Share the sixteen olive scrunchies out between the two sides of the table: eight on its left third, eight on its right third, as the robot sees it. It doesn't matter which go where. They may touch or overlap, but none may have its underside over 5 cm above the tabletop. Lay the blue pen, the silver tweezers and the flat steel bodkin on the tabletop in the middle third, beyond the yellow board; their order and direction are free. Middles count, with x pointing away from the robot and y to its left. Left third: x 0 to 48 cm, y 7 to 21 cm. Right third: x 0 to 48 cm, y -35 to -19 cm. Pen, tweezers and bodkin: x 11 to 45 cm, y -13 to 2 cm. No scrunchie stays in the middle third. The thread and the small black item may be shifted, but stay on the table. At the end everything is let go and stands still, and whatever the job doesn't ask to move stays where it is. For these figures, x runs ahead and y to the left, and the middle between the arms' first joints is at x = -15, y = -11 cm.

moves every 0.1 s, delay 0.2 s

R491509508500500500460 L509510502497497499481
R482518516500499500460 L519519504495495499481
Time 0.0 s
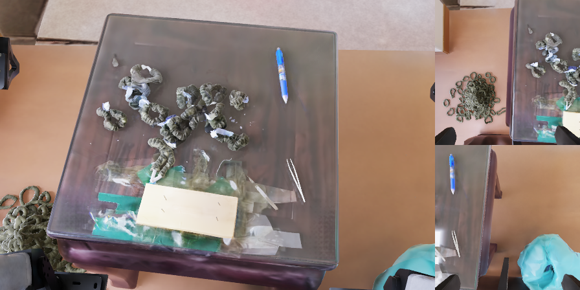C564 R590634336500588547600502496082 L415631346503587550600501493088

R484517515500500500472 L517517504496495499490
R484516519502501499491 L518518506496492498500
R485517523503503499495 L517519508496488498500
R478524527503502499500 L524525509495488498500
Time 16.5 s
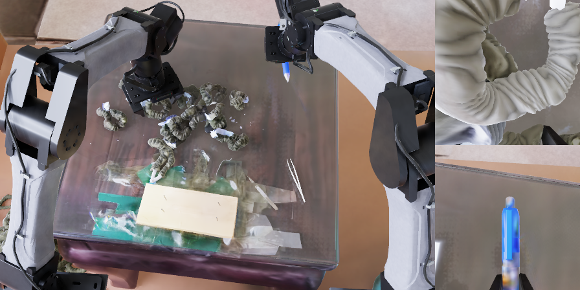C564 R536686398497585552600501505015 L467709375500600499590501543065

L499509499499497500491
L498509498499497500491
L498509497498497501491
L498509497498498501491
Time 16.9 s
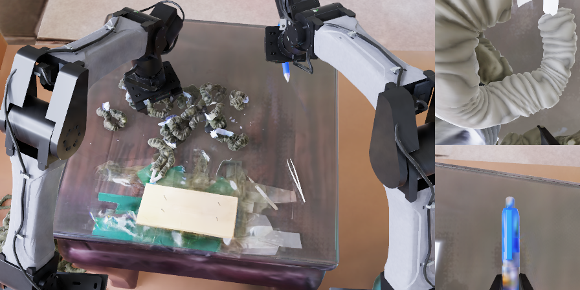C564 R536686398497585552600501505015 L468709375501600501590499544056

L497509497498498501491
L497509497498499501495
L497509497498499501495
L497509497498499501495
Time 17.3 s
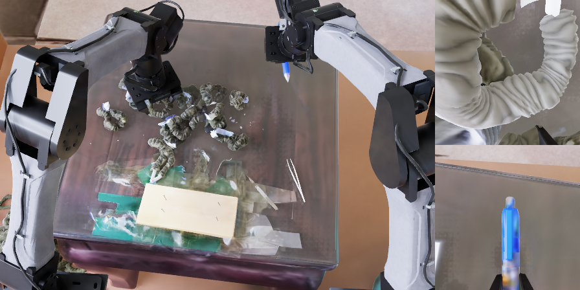C564 R536686398497585552600501505015 L468709375501600501589499545054

L497509497498499501506
L498497497
L498486497
L498471497
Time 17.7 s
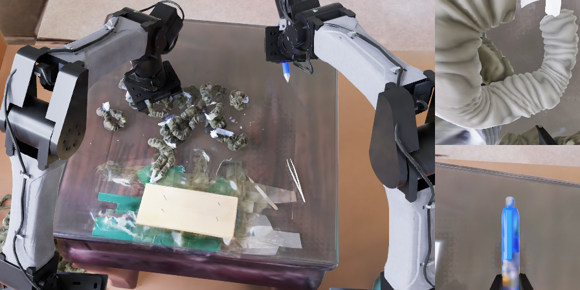C564 R536687398497586552600500505015 L468709375500600501589499545054

L498455497
L498449499
L497450496
L496460493
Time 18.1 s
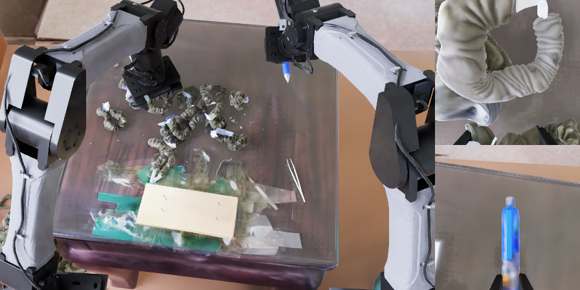C564 R536687397497586552600500505015 L468702377500600500589500546054

L496467491
L497474492
L497476495
L498477497
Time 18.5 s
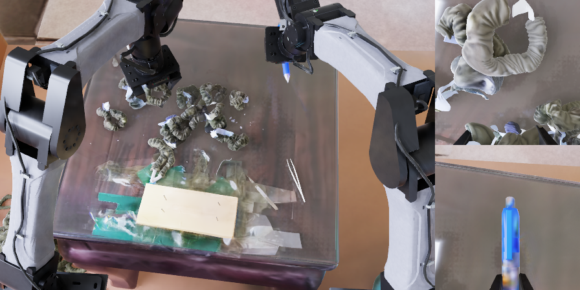C564 R536687397497586552600500505015 L468697375499600497589502546054

L499477499
L499478499
L499478500
L500480500
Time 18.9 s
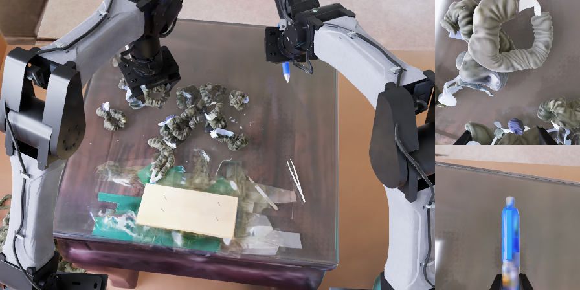C564 R536687397497586552600500505015 L467696375499600496589503546054

L499483500
L500487500
L500493500
hold
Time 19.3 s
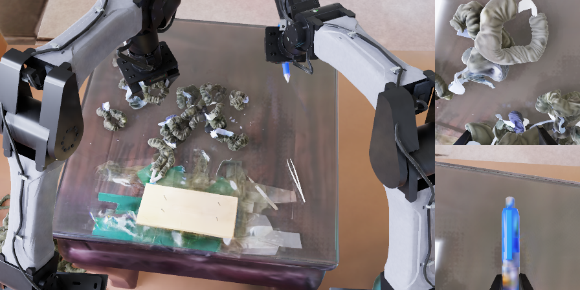C564 R536687397497586552600500505015 L467691375499600498589502546054

L500502500
L500503500
L500503500
L500503500
L500503500
L500503500
L500503500
L500502500
L500502500
L500502500
L500502500
L500502500
L501502500
hold
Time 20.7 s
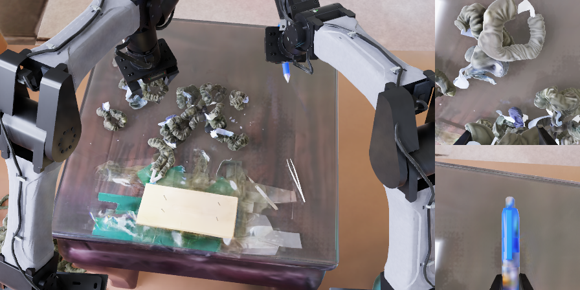C564 R536687397497586552600500505015 L467691375499600498589501546054

hold
hold
hold
hold
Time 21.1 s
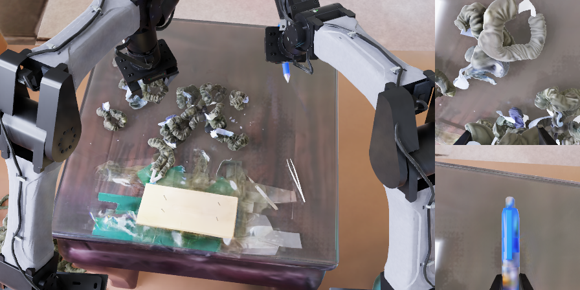C564 R536687397497586552600500505015 L467691375499600499589501546054

hold
R490501501500498500500 L493501487
R480502503500497500500 L485502474
R480502504 L486499477
R475497507501497501500 L486492481504501498500
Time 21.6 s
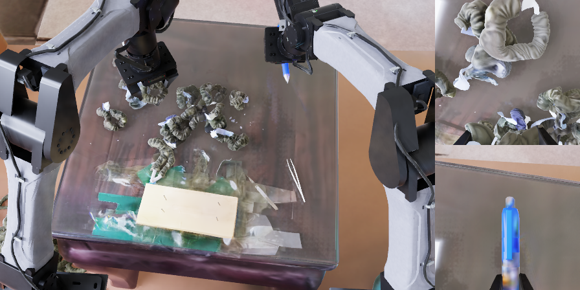C564 R534689397497586551600500506015 L465694370498600495589504546054

R474492508502497501500 L485492482505501498500
R470490510503497501500 L480497470503501499500
R478491507502498501500 L486496481503502499500
R478494505501498500500 L487496482504502498500
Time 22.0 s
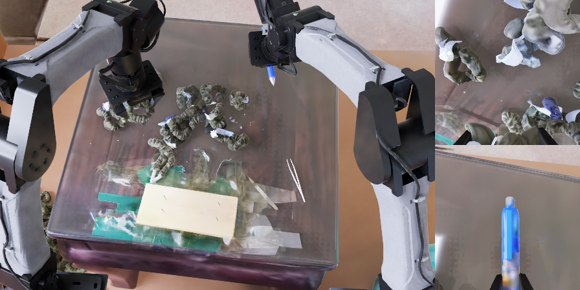C564 R524691399494586551599501511015 L457693359498600496588504548054

R477495506500498500500 L485498480504503498500
R471495508501497500500 L480500469502503499500
R478495505 L486497480502503499500
R479497503500498499500 L487497481503504499500
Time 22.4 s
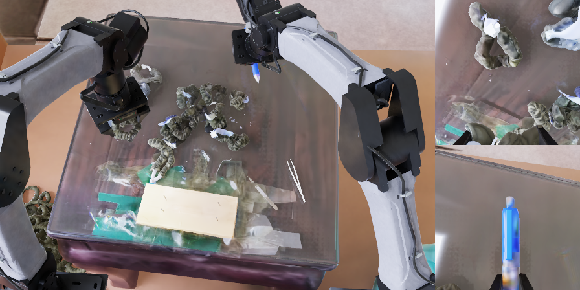C564 R515692401491586551599501515015 L451693349498600497587503549054

R478497506500498499500 L485499478503504499500
R473497509501497500500 L479501467501504499500
R481498505 L485498478501504499500
R487503504 L486498480502504499500
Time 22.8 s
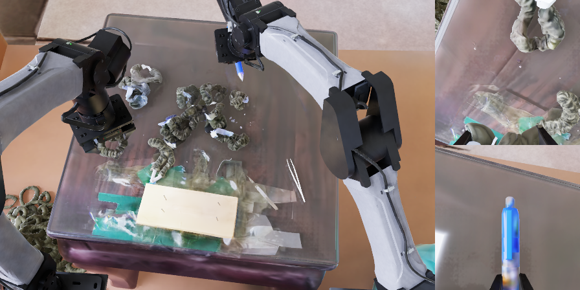C564 R508693403489585551598502518015 L446693341499600497587502549054

R491507508 L485500476501504499500
R490510514500500499500 L479502465500504500500
R493508510 L485500476501504500500
R496510507 L488510481500504500500
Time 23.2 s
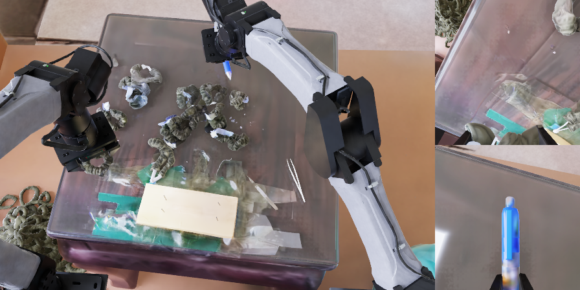C564 R503696406488585551598502520015 L440693333499600499587501549054

R499510506 L489521483499504500500
R499506507 L489524483499504500500
R501507506 L494522493501504500500
R503506503 L500519504504504499500
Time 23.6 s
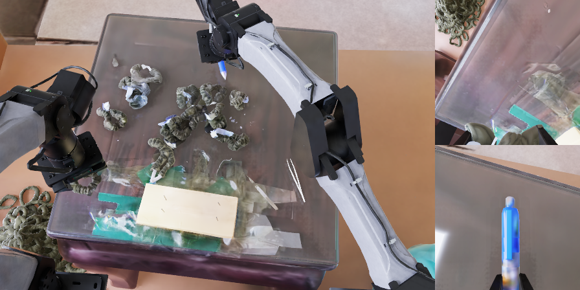C564 R501702410488585551598502520015 L435699324499600496587503550054

R503502503 L501515508504504499500
R503502503 L501515507502504499500
R503502502 L501514506501504500500
R503500502 L501513504500504500500
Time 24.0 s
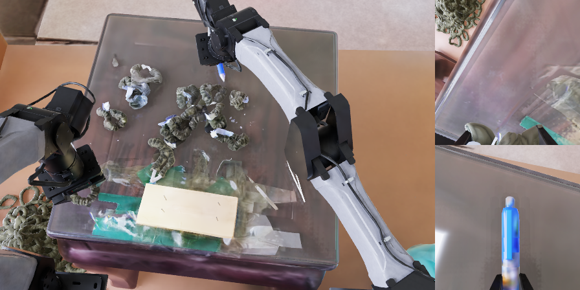C564 R500706410489586550598501520015 L435704325500600500587500549054

R503498502501500500515 L500509502499503500522
R503496503501500500515 L500506502499503500522
R503496503501500500509 L500504501499503500513
R503494504 L500504499498503500500
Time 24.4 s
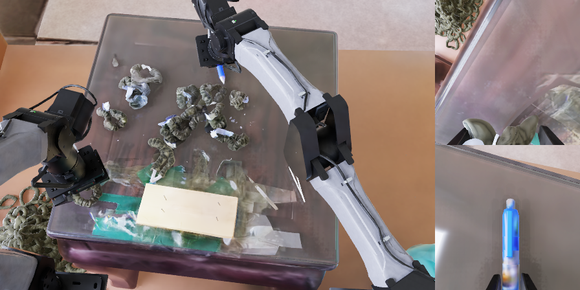C564 R501707410489586549598501520028 L435705325500600501587499549074

R502493504 L500504499498503500500
R502493503 L500504498498503500500
R501495503 L500507499498503500500
R501497502 L500509499
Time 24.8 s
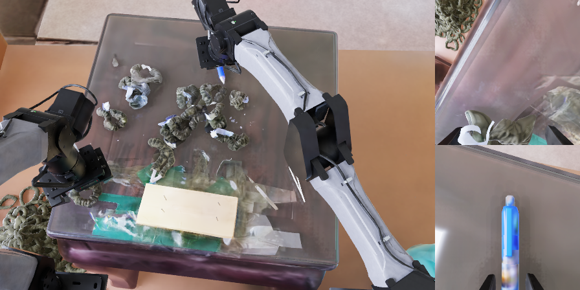C564 R501708410489586549598501520028 L435706326500600500588500548075

R500499500 L500509499
R500502500 L500508500
R501504499 L501508501
R502506498 L501508502
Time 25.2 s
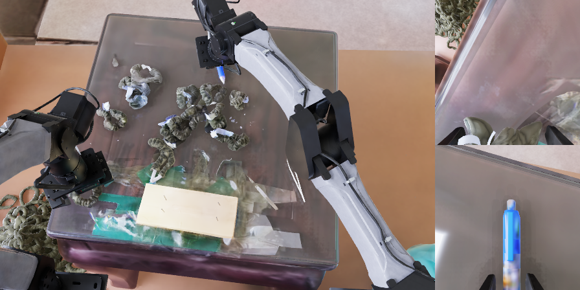C564 R500707410489585551598501520028 L434708325500600499589501546075

R502506497 L500508500
R502506497 L500508500
R502506496 L501508500
R502506496 L501508500
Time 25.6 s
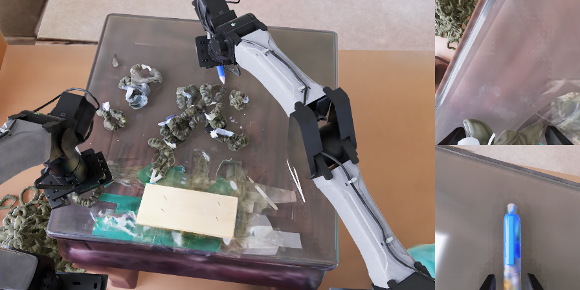C564 R500707411488584552598501520028 L434708325500600499589501546075

R502506496 L501508500
R502506496 L501508500
R502506496 L501508500
R502506496 L501508500
R502506496 L501508500
R502506496 L501508500
R502506496 L501508500
R502506496 L501508500
R502505496 L501508500
R501505496 L501508500
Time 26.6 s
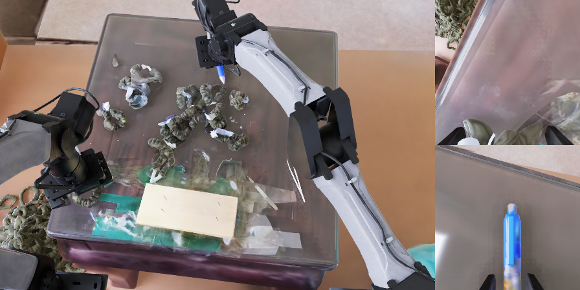C564 R500707411488585552598501520028 L434708325500600499589501546075

R501505497 L501508500
R501505497 L501508500
R501505497 L501508500
R501505497 L501508500
R501504497 L501508500
R502490492 L501497500
R504476487 L501485500
R507458480 L501470500
R508440477500499500500 L501454501
R509437474500495500500 L504449507501501500500
R506435473502490501500 L506453508500503500500
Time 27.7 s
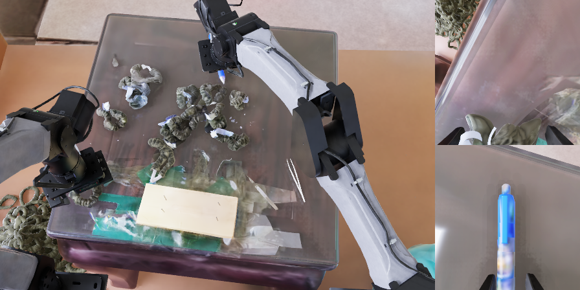C564 R504707404493589544598498520028 L435703326500600500589500546075

R501438480504489503500 L506465504498504501500
R499445480504486503532 L511478511498508501495
R499453479504484503532 L515487520499512501495
R499460481503485503517 L517492522499513501491
